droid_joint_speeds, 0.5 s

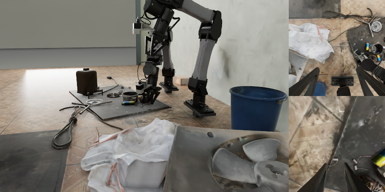R joints 58 117 78 -37 5 19, 231 108 48, 19 16 -97, 62 -79 0, 42. L joints 13 77 98 -85 6 11, 273 296 333, 42 1 -91, 0 -100 0, 92. Camera 506 1255 410, -20 -94 -27, -98 21 0

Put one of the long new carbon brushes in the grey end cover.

[0.00, 0.00, 0.00, 0.01, 0.00, 0.01, 0.54, 0.00, 0.00, 0.00, 0.00, 0.00, 0.00, 0.00]
